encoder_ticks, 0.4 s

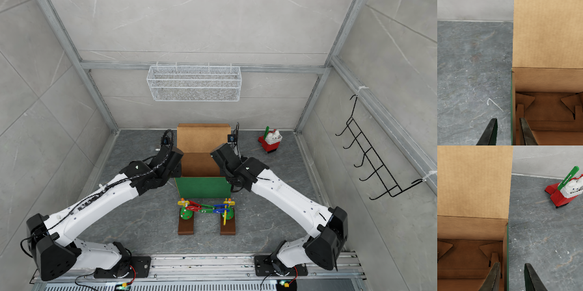R joints 45 82 79 -50 37 30, 324 -119 254, 76 -8 -64, -1 -99 11, 24. L joints -43 78 74 -46 -31 -33, 320 127 243, 75 1 -66, 2 -100 0, 25. Camera -124 -42 876, 65 -2 -76, -1 -100 2
2563,2984,2951,1480,2466,2394,24,1559,2941,2885,1527,1691,1678,25

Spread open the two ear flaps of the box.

2557,2999,2934,1500,2443,2394,12,1566,2955,2890,1543,1705,1686,12
